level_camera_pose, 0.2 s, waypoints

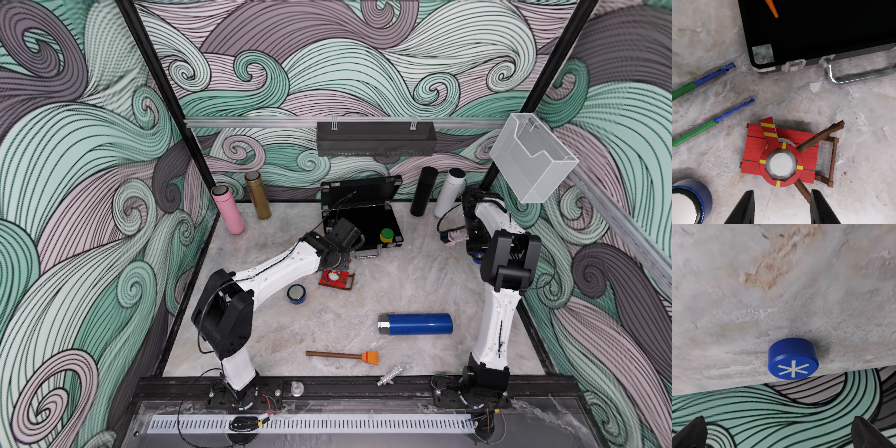R 502 793 564, 41 91 -7, 24 -3 97, 85. L -11 724 469, 5 87 49, 100 -2 -7, 33. Camera 876, 0 76 65, 100 1 0
R625698391541591493524497597085 L497681367505587549600498493033

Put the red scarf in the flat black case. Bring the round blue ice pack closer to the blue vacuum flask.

R630701392547587488526500597086 L495682371494587549599501512033
